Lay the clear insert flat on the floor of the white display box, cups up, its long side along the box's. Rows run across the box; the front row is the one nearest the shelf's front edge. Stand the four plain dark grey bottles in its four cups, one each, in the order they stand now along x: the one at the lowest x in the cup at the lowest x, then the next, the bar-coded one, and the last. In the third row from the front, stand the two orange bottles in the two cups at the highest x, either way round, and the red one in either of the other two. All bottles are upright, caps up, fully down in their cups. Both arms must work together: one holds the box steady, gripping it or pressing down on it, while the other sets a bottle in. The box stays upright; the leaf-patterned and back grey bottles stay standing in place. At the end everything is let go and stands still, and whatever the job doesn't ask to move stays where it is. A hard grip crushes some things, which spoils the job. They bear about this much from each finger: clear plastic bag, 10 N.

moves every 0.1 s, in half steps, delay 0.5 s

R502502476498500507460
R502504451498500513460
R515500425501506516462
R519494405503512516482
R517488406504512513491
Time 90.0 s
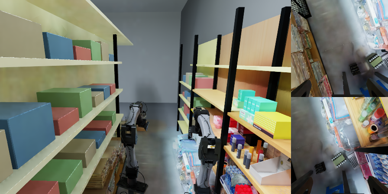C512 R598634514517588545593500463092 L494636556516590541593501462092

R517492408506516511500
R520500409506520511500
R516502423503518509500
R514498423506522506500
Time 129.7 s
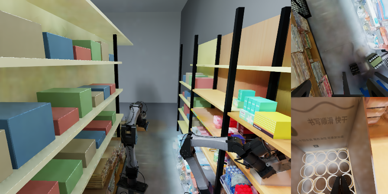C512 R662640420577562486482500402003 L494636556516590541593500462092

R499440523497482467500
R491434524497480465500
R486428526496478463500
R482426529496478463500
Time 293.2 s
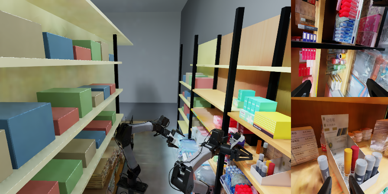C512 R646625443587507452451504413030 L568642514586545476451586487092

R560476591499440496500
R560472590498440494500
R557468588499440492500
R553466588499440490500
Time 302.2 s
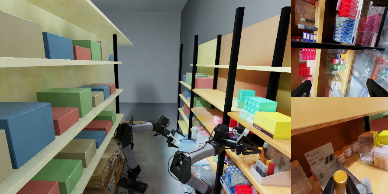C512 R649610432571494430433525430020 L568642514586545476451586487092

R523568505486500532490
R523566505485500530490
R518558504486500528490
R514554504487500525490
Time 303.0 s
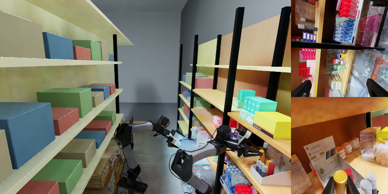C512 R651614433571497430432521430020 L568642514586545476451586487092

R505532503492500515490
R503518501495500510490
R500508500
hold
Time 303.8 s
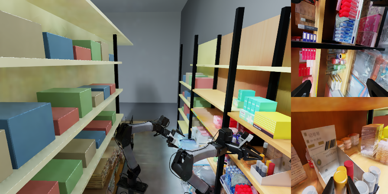C512 R653621434572501430431510429020 L568642514586545476451586487092

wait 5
R504496501501500496490
R511496502
R516496503498500494490
R518500504
R518500504
R518500502497498497490
R514504504496498499490
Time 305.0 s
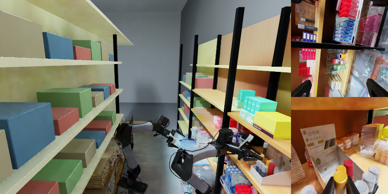C512 R653621433571501430430510429020 L568642514586545476451586487092

R510508503494498502490
R508510504493498504490
R508512504493498504490
R505512503493500504490
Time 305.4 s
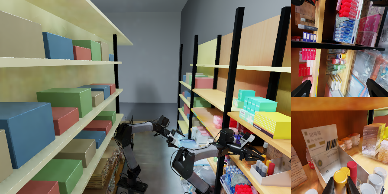C512 R656621434571500430430511429020 L568642514586545476451586487092

R507514502494500506490
R503514501492500509490
R498514501493500511490
R496514499493500511490
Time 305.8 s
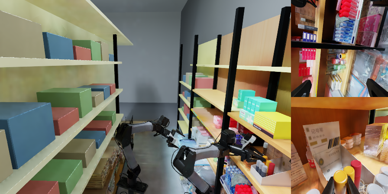C512 R657623434571500430430508429020 L568642514586545476451586487092

R494516500494500513490
R491516499494500513490
R489516499494500513490
R487516498494500513490
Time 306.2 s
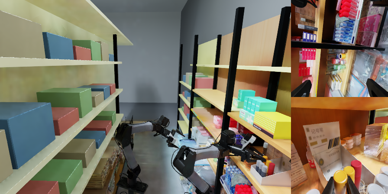C512 R657623434571499430430509429020 L568642514586545476451586487092

R486514496494502513490
R489514499494502513490
R492514503496504512490
R495512504496504512490
R497512505496504512490
R499510509496504512490
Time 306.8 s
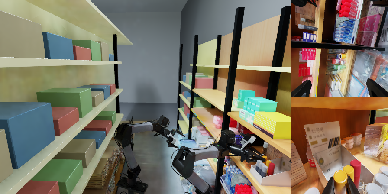C512 R656623434572500431431508428020 L568642514586545476451586487092

R497508510495502510490
R499506511497502510490
R502508512496502512490
R504510511496502512490
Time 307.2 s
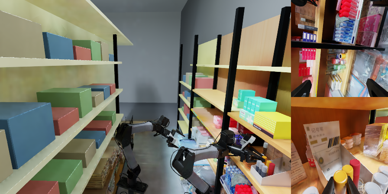C512 R656623434572500431431508428020 L568642514586545476451586487092

R501512508498500511490
R503512508498498511490
R502512506498498513490
R502512506498498513490
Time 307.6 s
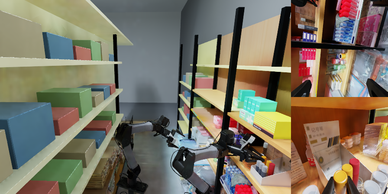C512 R656623434571500430430508429020 L568642514586545476451586487092

R502514506498498513490
R501510504499498511490
R501504502501498508490
R502504499501498508490
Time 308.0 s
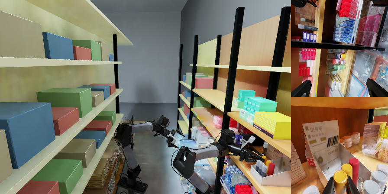C512 R656623434571501429429508430020 L568642514586545476451586487092

R504504501498498507490
R504506499498498507490
R506506498498498507490
R504506499498498507490
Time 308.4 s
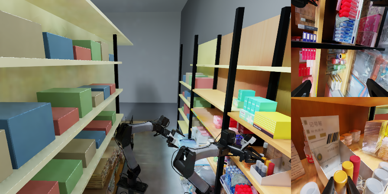C512 R656625434571505430429505429020 L568642514586545476451586487092

R504506501498498507490
R503506501498498507490
R503506501499498509490
R503506501499498509490
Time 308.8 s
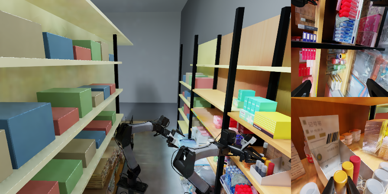C512 R656625434571505430430506429020 L568642514586545476451586487092

R503506501498500507490
R503506501497500505490
R501504502
R501504502
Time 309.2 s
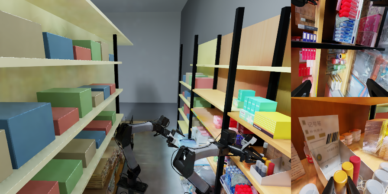C512 R656625434571506430430506429020 L568642514586545476451586487092

hold
R500502500499500503514
R500502500499500503506
hold
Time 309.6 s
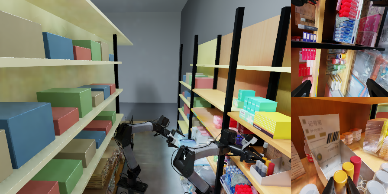C512 R657625434572507430430505429020 L568642514586545476451586487092

hold
hold
hold
hold
hold
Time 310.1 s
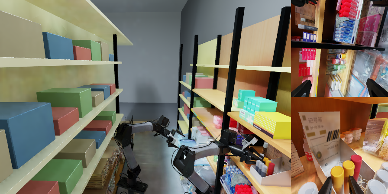C512 R657626434571508430430502428026 L568642514586545476451586487092

hold
R486498503499506498500
R472500505498510501500
R467496509500510500500
R466492512499508498500
R470484510501508496500
R469478508502506493500
R470476518502496493500
R470478529502486493500
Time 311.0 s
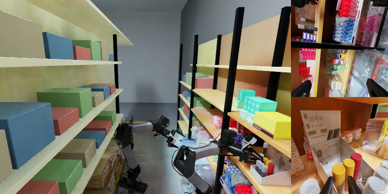C512 R655628436571509430430499428026 L568642514586545476451586487092

R473480532502480493500
R474480528504482492500
R477484527504482494500
R481490530501480496500
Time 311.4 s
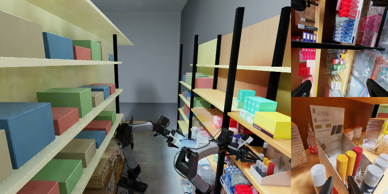C512 R653628440573509432432496427026 L568642514586545476451586487092

R479488543504472494500
R476486554506464494500
R476492567505456496500
R478494573503454497500
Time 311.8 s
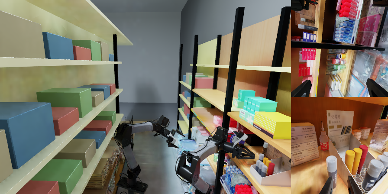C512 R650626447582509443443497418026 L568642514586545476451586487092

R478496577503452497500
R477498582503452497500
R476498586503452497500
R478496584506454498500
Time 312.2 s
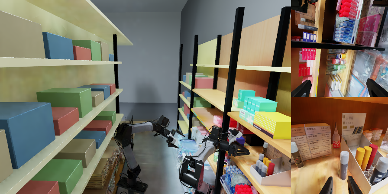C512 R647625456591508459459500409026 L568642514586545476451586487092

R483494561508466497500
R486496553508474497500
R489494550507478496500
R489494550507480496500
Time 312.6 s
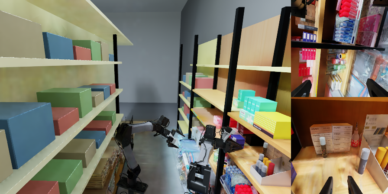C512 R643624468598508485485501401026 L568642514586545476451586487092

R491496547505482496500
R493498541506484498500
R495498529506488498500
R495496523506492498500
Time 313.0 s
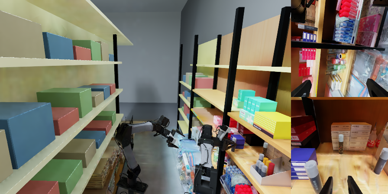C512 R640624477600509501501501400026 L568642514586545476451586487092

R495496523506492498500
R496496527506492498500
R496496527506492498500
R496492525508494497500
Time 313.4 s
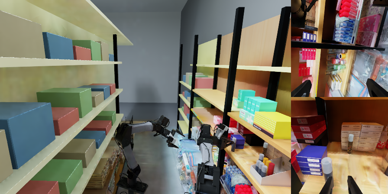C512 R639624482599510508508500400026 L568642514586545476451586487092

R496488518509494497500
R498486511511496496500
R497484505513498496500
R497484505513498496500
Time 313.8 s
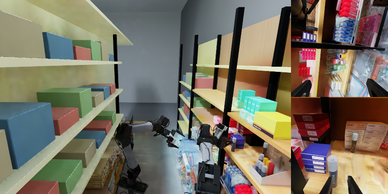C512 R639626485599511510511497401026 L568642514586545476451586487092

R497484505511498496500
R497484505511498496500
R499486503509498497500
R498490501507498496500
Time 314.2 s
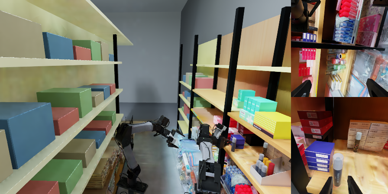C512 R638626487599511512512496401026 L568642514586545476451586487092

R500494500
R501502502
R501506502
R500506500
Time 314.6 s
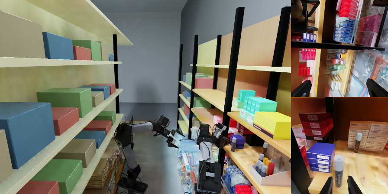C512 R638625487599510513513499401026 L568642514586545476451586487092

R499504498
hold
hold
hold
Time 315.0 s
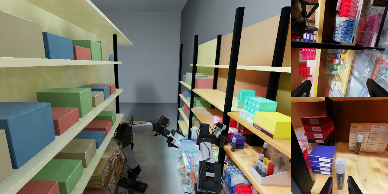C512 R638624488599508513513501401026 L568642514586545476451586487092

hold
hold
hold
R511504501498500501506
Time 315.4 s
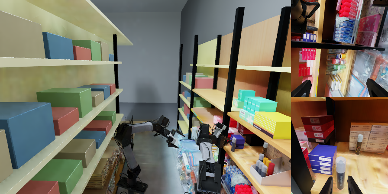C512 R638624488599508514514501401026 L568642514586545476451586487092

R524504502498500501506
R522504503
R525500504
R522498509
R523498507
R522498507
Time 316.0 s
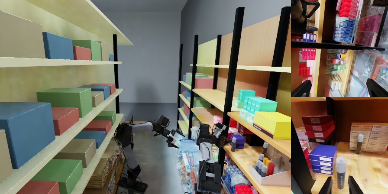C512 R639625488599509514514500401031 L568642514586545476451586487092

R520500510
R522500509
R524500509
R520500508
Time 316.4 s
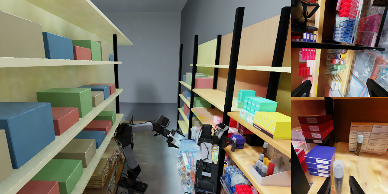C512 R642625487599509514514500401031 L568642514586545476451586487092

R513498508
R509498508
R508496504
R509496501
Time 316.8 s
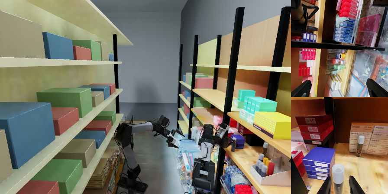C512 R645625488599509514514500401031 L568642514586545476451586487092

R509496501
R507498502
R503496501
hold
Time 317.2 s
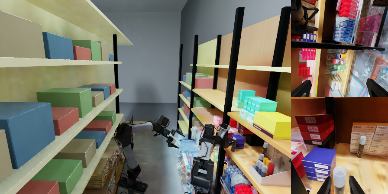C512 R646625488598509515515500401031 L568642514586545476451586487092

hold
hold
hold
hold
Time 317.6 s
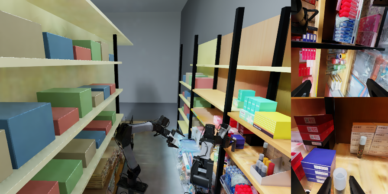C512 R647626489599509514514500401031 L568642514586545476451586487092

R500498500500502500469
R500498500500502500469
R500498500502502499481
R499496498502500499481
R499496498502500499481
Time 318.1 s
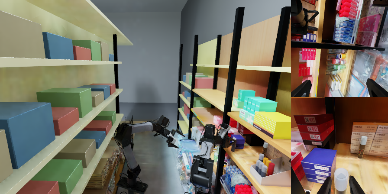C512 R647626489599509514514500401031 L568642514586545476451586487092

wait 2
R497492491496506501490
R494486481492508501490
R492470458494518496490
R495456434497524491490
R492450414498530488490
R491444399502534487490
R494446401504534486490
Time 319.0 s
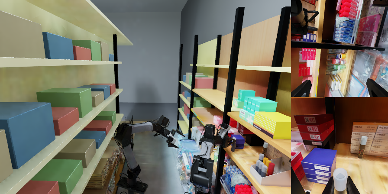C512 R647626489599509513513499401021 L568642514586545476451586487092

R494450401504536488490
R492452401505536490490
R492458414505532490490
R489456411507534489490
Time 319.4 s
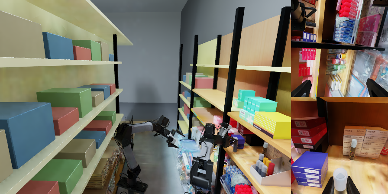C512 R646621481600505503503497400021 L568642514586545476451586487092

R488454407509534489490
R488460422509528490490
R488462420511530490490
R486464422513530489490
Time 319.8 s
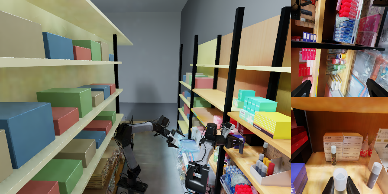C512 R647616467599500486486498401021 L568642514586545476451586487092

R488472432509526490490
R488476439508524493490
R488482445508522493490
R489486449506520494490
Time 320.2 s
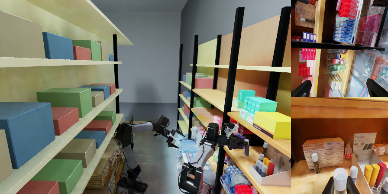C512 R646612455595496470470503405021 L568642514586545476451586487092

R490488457506518494490
R490488470506512494490
R492492475505510496490
R492496477504510499490
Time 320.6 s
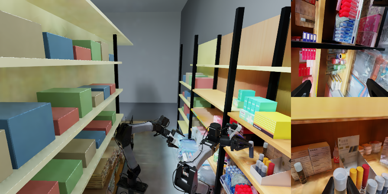C512 R646610446590495456457506410021 L568642514586545476451586487092

R494500475504510499490
R494502477502510499490
R496504476502512499490
R497504484502508499490
